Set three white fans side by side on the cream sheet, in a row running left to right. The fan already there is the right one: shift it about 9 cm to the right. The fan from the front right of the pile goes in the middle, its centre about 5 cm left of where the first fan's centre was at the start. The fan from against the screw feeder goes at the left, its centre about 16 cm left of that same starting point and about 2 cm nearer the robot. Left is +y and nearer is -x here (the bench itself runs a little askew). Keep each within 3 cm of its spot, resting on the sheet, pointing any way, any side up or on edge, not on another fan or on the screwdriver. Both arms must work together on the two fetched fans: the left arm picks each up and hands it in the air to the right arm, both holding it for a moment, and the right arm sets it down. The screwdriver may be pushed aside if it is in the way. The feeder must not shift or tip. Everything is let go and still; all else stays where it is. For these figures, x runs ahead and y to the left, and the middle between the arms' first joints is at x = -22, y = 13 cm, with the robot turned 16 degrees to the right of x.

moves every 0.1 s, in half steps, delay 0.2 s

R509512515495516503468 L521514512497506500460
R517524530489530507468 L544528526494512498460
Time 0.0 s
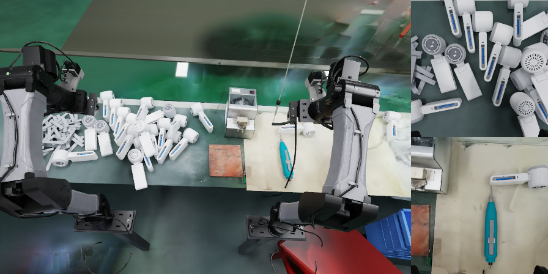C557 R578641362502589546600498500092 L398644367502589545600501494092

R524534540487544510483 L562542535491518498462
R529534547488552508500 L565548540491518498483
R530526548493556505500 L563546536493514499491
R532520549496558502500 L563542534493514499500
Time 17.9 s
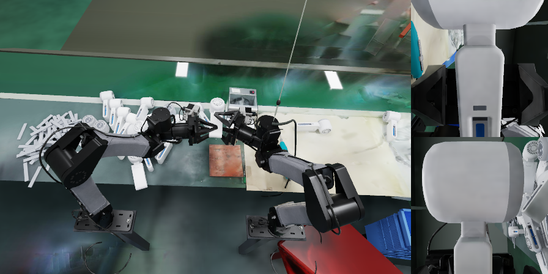C557 R506662371412504548502600496076 L510661359600501507501400501021

R499502517500508500500
R503504515500508500500
R504504514500508500500
R504504511500508500500
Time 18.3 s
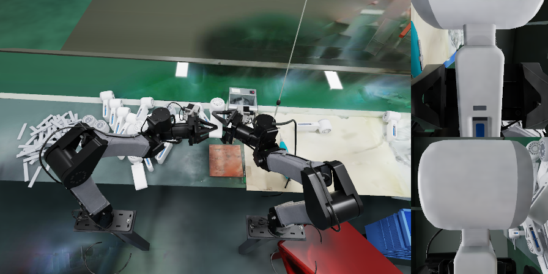C557 R505662372413504548503600496076 L510661359600501507501400501021

R504502511500508500500
R502502510500506500500
R502502507499504502460
R502502504499502502460
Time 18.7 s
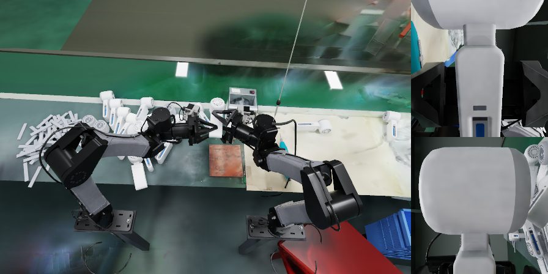C557 R505662373414504550503600496076 L510661359600501507501400501021

R502498501500500500460
R501498498500500500463
R501500498500500500473
R501500498500500500479
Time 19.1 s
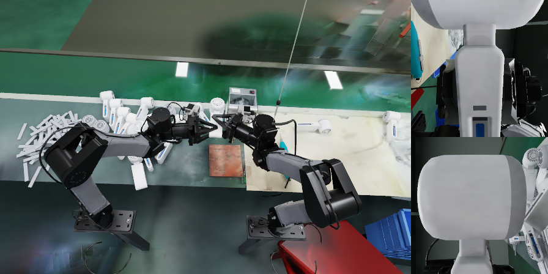C557 R505662374414504552502600496025 L510661359600501507501400501021

R501500498500500500479
R501500498500500500479
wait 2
L500500500500500500540
L500500500500500500540
R531500497 L472502506500500500534
R559500497501502498490 L446502510499500502505
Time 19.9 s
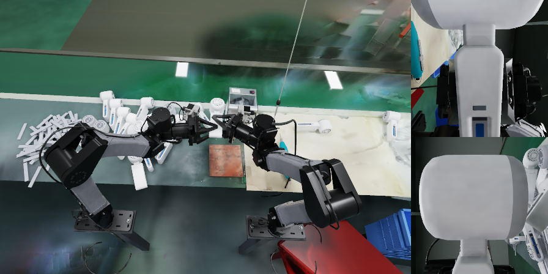C557 R505662374414504552502600496022 L510661359600501507501400501043

R580500506505506491490 L442508530495494506500
R580500503509504486490 L447510549488488511500
R568502512515504476490 L477516559483484517500
R563504521517506467490 L500526567478480523500
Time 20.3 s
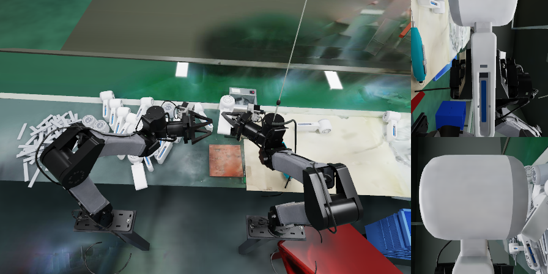C557 R516662378419505558503600496022 L504662363599501511501400501062

R559496533520508460490 L518528576477476525491
R561484539524510455490 L523546586475470531491
R564484539523512449490 L526574588468466539494
R569494539522514445490 L526588586467464543500
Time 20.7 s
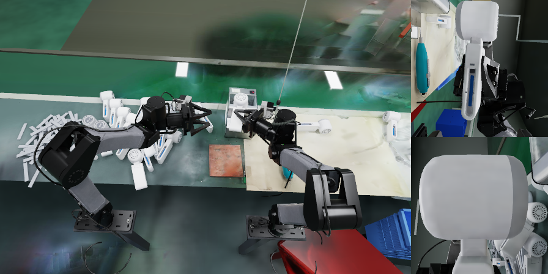C557 R528663383426513566516599498022 L505660372598507518506400505057

R575502535518514443490 L523592579469462547500
R581506533515516440490 L521592572471464551500
R584508530511514439490 L514596565473464555500
R585512526508512437490 L504598558476464558500
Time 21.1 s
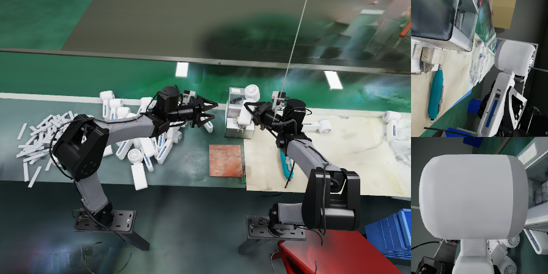C557 R539661390436523573539592505022 L510665385592524531519403517053

R586516521504508436490 L493602546476464561500
R587524517499506435490 L485602537478466562500
R586530511494502435490 L476598529481468564500
R584532504491500436490 L470594524482470566500
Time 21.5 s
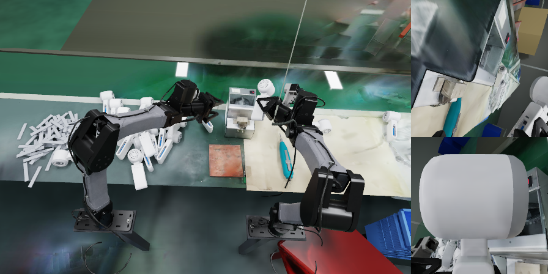C557 R553660395451535580563577505022 L515673394580544541535411528053

R582532500488496436490 L460590517484472567500
R582534498487494437490 L454586509484474570500
R582536495484492438490 L445582501487476572500
R582538492481488438490 L439578496489478574500
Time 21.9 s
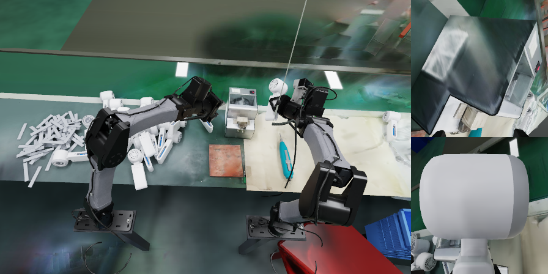C557 R567662397467550580583556500022 L515679398561563548551422536053

R580542488477486440490 L431572490489482574500
R580544485474482443490 L426566486490482575500
R578556481472480446490 L420558481492484576500
R575566478469478449490 L417550478493486577500
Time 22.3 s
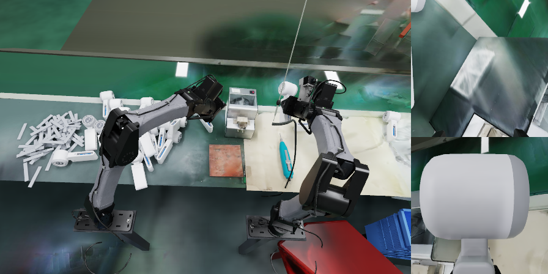C557 R580666397482564575595530498022 L512684400540576551566438541053

R563578477467478458490 L413542473495488579500
R555582478468478463490 L411536473495490579500
R544586481473478473490 L419534475494492565500
R535586485475480480490 L431534480492492551500
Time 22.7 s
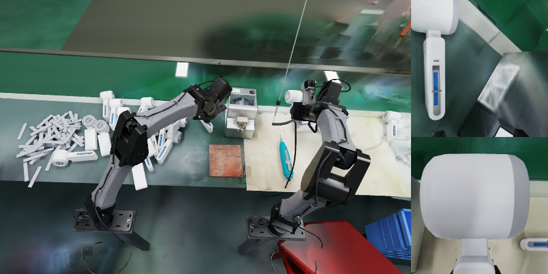C557 R592675395493576564600507502022 L507685399517582554578456543053

R524590489479484485490 L439534483492494538500
R516596490481486492490 L450530488492494529500
R509598492485490496490 L458528489493496525500
R505594491488492498490 L460528488493496525500
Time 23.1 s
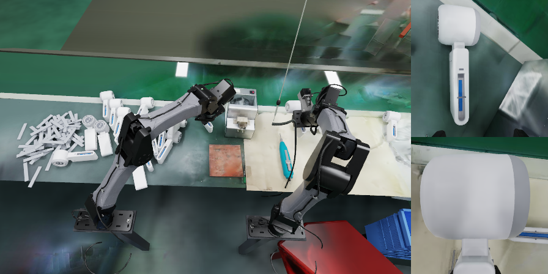C557 R597687394497584555600498508022 L503686397504584554583467545053

R504582493490494500490 L466526491494496521500
R503566497494494501490 L474520491493498515500
R501554498496496502490 L482510493495498509500
R499550494496496502490 L491500495
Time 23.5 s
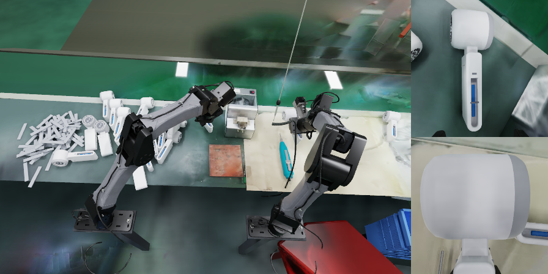C557 R598699393497587549599498511022 L500688397497585553585474546053

R498546493493496502490 L496498499
R498546490493496502490
R498538490493496502490
R496538489495496503490
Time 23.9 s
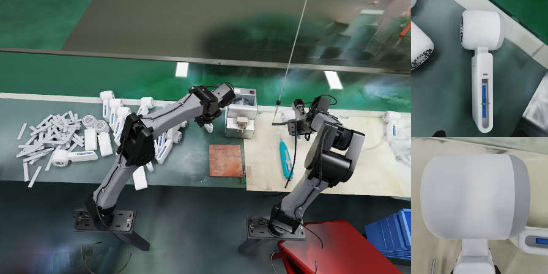C557 R598703394497587549599497511022 L498689396494585552586478547053

R495540488493496505490
R495544488492496504490
R493544486492496504490
R494536485492496504490
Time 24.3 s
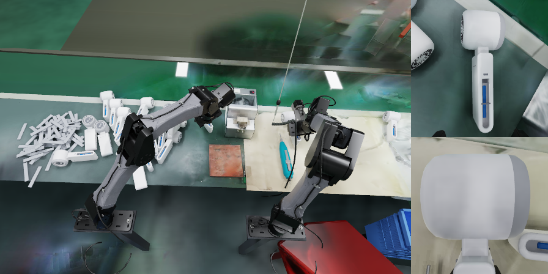C557 R599705395498587549599497510022 L498689396494585552586478547053

R491530485493496505490
R491528485495496503490
R493526486495496503490
R491528485493496505490
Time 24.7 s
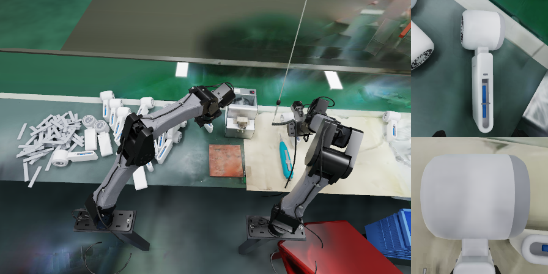C557 R599707395497587548599497510022 L498689396494585552586478547053

R493524486493496505490
R495516491496496505490
R495506493
R494500498
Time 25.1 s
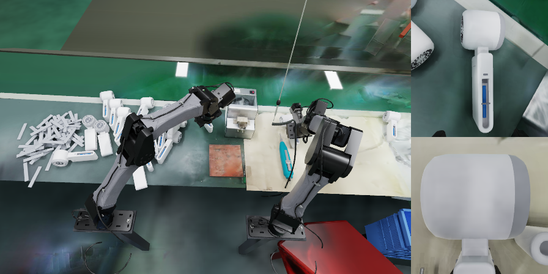C557 R598710394497589546599498511022 L498689396494585552586478547053

R493498499
R493498499
R493500499
R496500499
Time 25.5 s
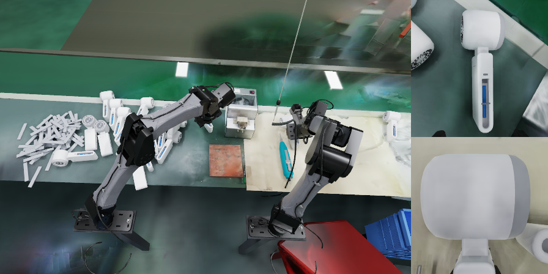C557 R599710393496589546599498512022 L498689396494585552586478547053

hold
hold
hold
hold
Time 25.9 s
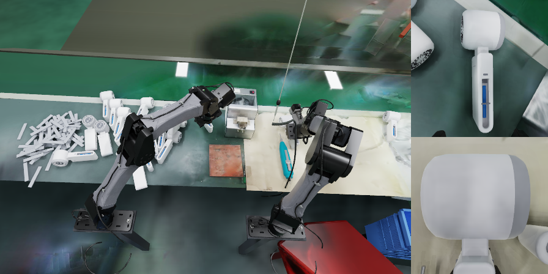C557 R598710393495588546599499513022 L498689396494585552586478547053

L505528507
L509556515
L513584521
L512604523
L512602523
L511588524
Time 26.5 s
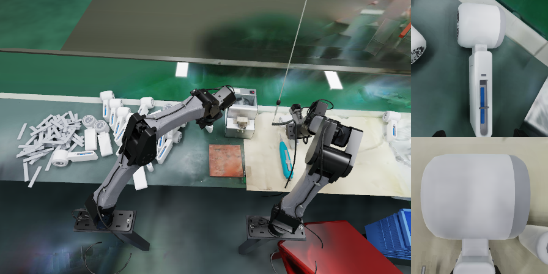C557 R598710393495588546599499513022 L499695397494585552586478547053

L509564523
L508548519
L503532513
L499522507
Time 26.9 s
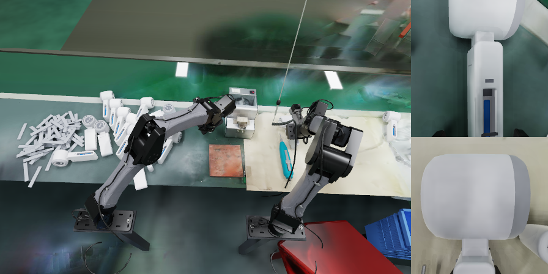C557 R598710393494589546599500513022 L501708399493585551585478547053

R500504500 L495518503
R500510500 L493518502
R500510500498500499515 L493518499
R502508501501500498515 L492518501
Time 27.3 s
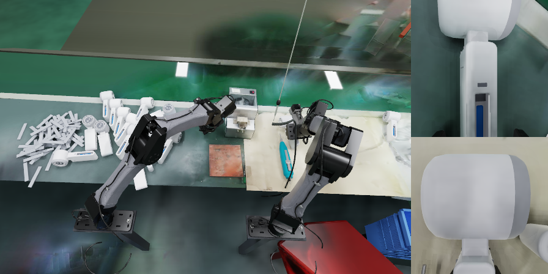C557 R598710393494589546599500513022 L502709401494585553585477547053

R502476504501500498513 L494514501499500502460
R502446504 L499506502500500500460
R502428504 L502500501500500500466
R502400504 L503502500500500500480
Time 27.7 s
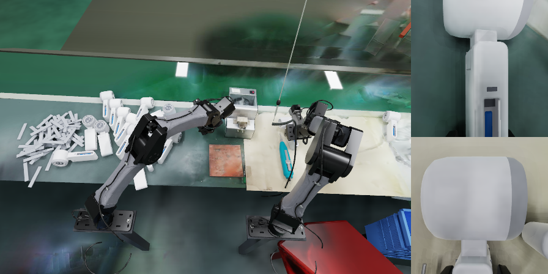C557 R597711392494589545599500513035 L501711401493585552585478547028

R498382499507502498500 L503500500500500500480
R495376491507502498500 L503500500500500500480
R483380486509506505500
R470388483513512513500 L503500500
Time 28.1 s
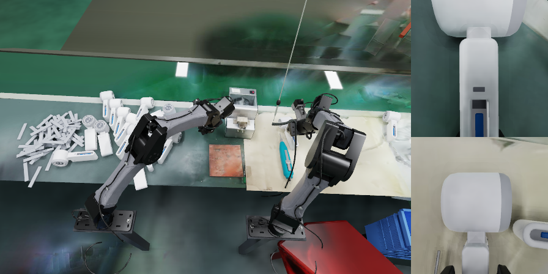C557 R598701392494589545599500513035 L501711401493585552585478547021

R463394482513514519500 L503500500
R449398487520520526540 L494468495500502497490
R441398490525522533540 L484436494
R434408492527524540522 L478410489503504484490
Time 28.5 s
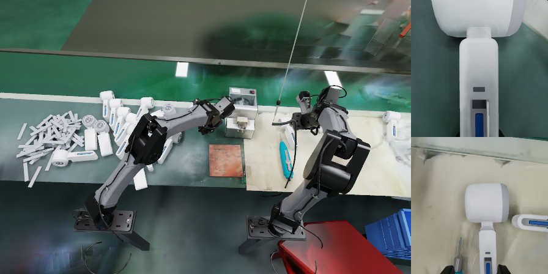C557 R595686390492586550600504509045 L501711401493585552585478547021

R426426489526522544500 L473382486504506473490
R441452493519516536500 L475378487507506469490
R443454497521516538500 L504374498517506457490
R440446500527516540500 L533384504523508447490
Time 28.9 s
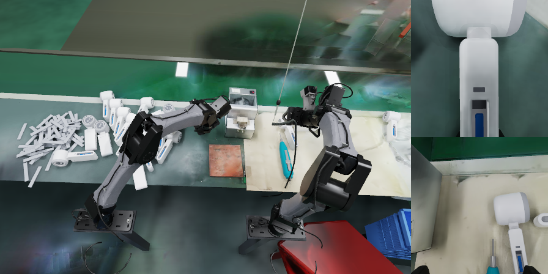C557 R587675387484578560598520500076 L497708397496588548586478547021

R429440499529514547500 L549400497523510441490
R423434502532514549500 L561402495524510437490
R424434508531510551500 L568394496526510431490
R421440508528508554500 L572384494527510426490
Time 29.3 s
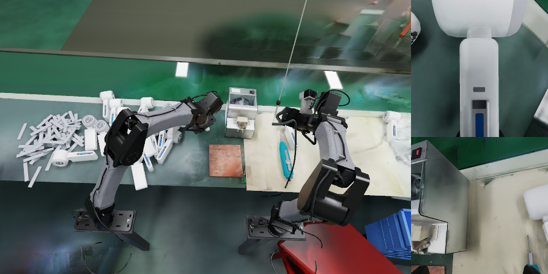C557 R578672384474569567592540495076 L498702395513586550582463543021

R421442505527506556500 L573374490528512425490
R419442504526502557500 L571366486528512422490
R418440500524498556500 L567358478529516420490
R444444506521498541500 L558366486526512436490
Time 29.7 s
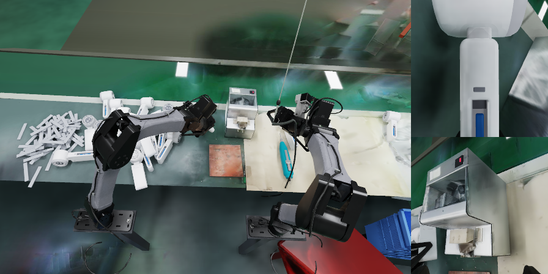C557 R566670383461555573578562495076 L503700392534579552573443539021

R442444501520498539500 L558360480528514435490
R437446495519494544500 L555352470529516430490
R421448482516490550500 L545350451528520428490
R442450489515492538500 L539356465527516439490
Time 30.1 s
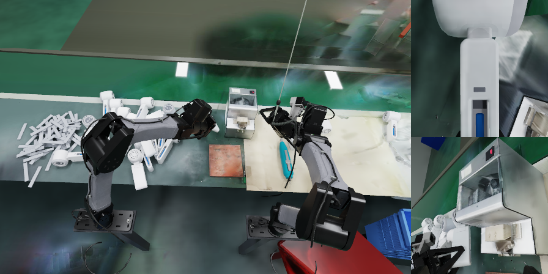C557 R558668382451544575564577497076 L508696389550568553562429533021

R443446484514490537500 L539344462529520436490
R462448492514492527500 L532356477527514445490
R448454481512488533500 L523354459527518442490
R439456471508484538500 L520348444528522438490
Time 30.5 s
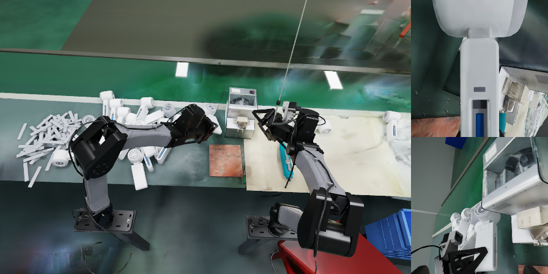C557 R547666379439531573545589500076 L511691382566554552548416526021

R448460473509486530500 L518358450527520445490
R444456467509484533500 L516348443528522440490
R464454481511490524500 L518356463527518448490
R473460486512492517500 L513368472526514456490
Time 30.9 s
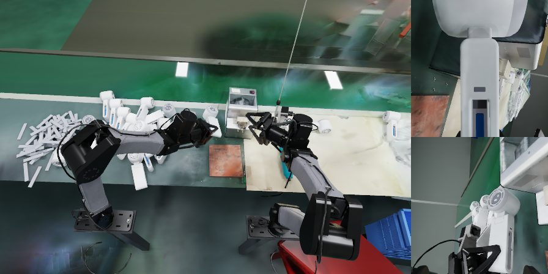C557 R539666375430522568530595500076 L511686376576543549537410521021

R471460482510490519500 L509366464526516456490
R462464471508486522500 L501366452525518453490
R454470462505484525500 L494368441527518452490
R467466471508488519500 L501370452524516455490
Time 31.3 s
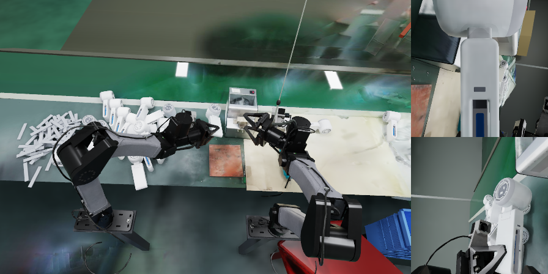C557 R534664372425516564521598500076 L512682373582533546529406517021

R473462476509490518500 L501372457526516456490
R477460478509490515500 L500374462526514459490
R475466474509490515500 L496380461525514461490
R478470477508490512500 L496382461523514462490
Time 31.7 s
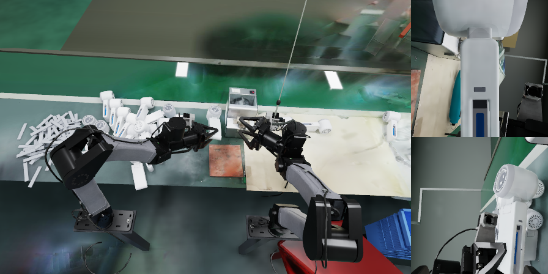C557 R530664368420510559511599498076 L511678368587525543521403513021

R481472479508492512500 L498384462523514462490
R482472480508494509500 L495386462522512464490
R481474479508494509500 L495388462524512465490
R482474480508494509500 L495388462522512467490
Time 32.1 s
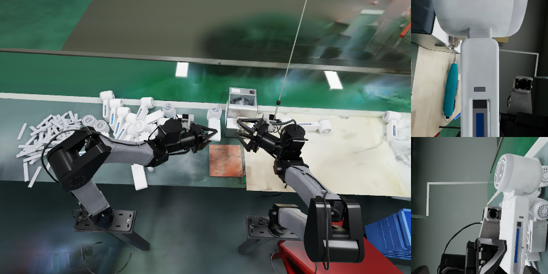C557 R527663365417507555506600497076 L510676365589520540517402511021

R487474484509496508500 L497392466522510467490
R492474491511498506500 L497396472520510470490
R494476492510498503500 L497400475520508472490
R494476495510498503500 L498402477520508472490
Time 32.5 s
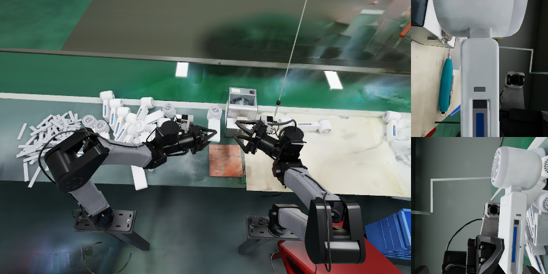C557 R525663363415505553503600496076 L510674363591516539514401509021

R494478495510500503500 L498402477520506472490
R495478496510500503500 L498404477520506472490
R498482496509500502500 L498410480517506476490
R500488500507502501500 L497430487514504480490
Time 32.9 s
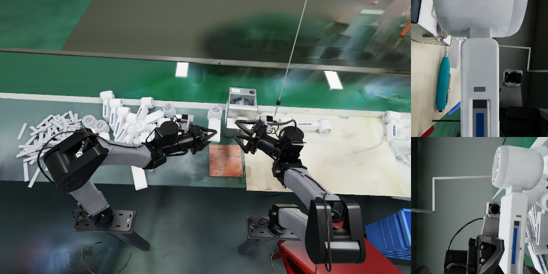C557 R524662363415503552502600497076 L510672362592513538511401508021

R500492500 L499456494510502488490
L500482500505500494490
hold
R503504503
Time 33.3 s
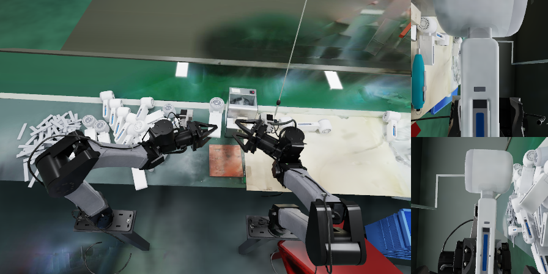C557 R524660362414500552501600501076 L510662360593502536502400500021

R502504501 L500506500
L500508500
L500508500
L500506503
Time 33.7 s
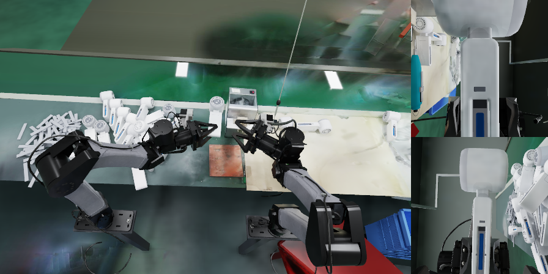C557 R524660362414501552501600501076 L510661360593501536501400500021

L500506503
L500504503
L500504503
L500504503
L500504503
L502504501
L500504503
L500504503
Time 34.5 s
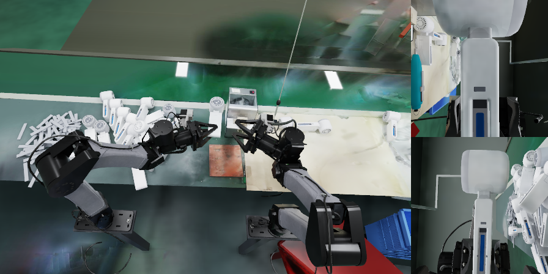C557 R524660362415500552501600501076 L510661360593501536501400500021

L502504501
R478504518496502499500 L502504501
R452506536494504501500 L502504501
R437506549493506499500 L500504500
R446494559497510500500
R463476558506514502500
R471472551510512503500
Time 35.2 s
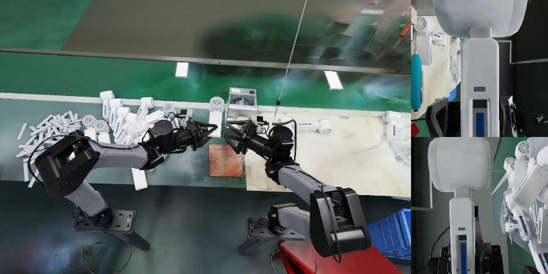C557 R515665364414505550503600494076 L510661360593501536501400500021

R473474542509510505500
R474472538509508505500
R478470533509506505500
R482468532509504505500
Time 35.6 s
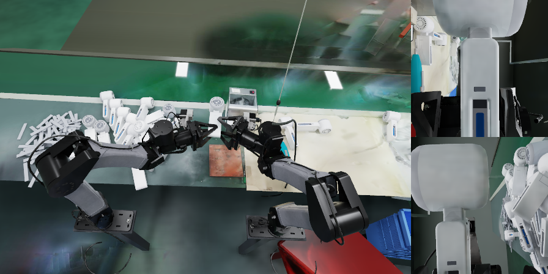C557 R510666369415507553503600493076 L510661360593501536501400500021

R484470529507504504500
R483472527507502504500
R481474526507502504500
R484480523506502505500
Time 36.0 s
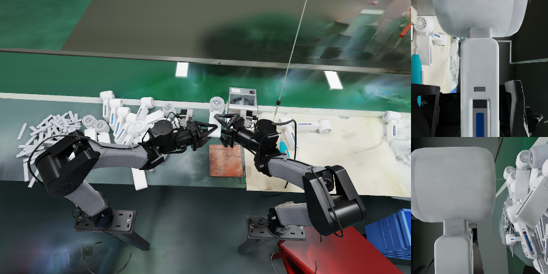C557 R507665371416506554503600494076 L510661360593501536501400500021

R489478520507502504500
R493476518507502504500
R496474517507502504500
R494474516507500504500
